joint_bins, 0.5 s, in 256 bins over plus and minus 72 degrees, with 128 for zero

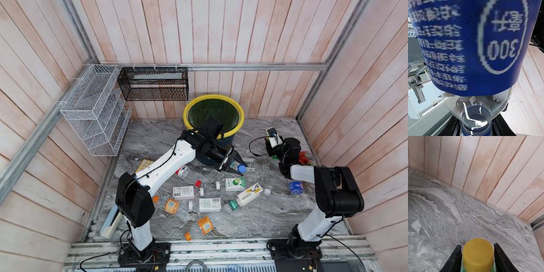R joints 0 98 42 39 -8 -26, 471 -286 142, 95 13 -29, 24 -90 38, 35. L joints -41 103 98 -53 62 -99, 213 -78 290, -38 -84 -39, 74 -53 42, 29. Camera -121 69 891, 63 -2 -77, -3 -100 0

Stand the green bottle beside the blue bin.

125 167 147 160 140 157 78 125 139 143 139 129 121 62
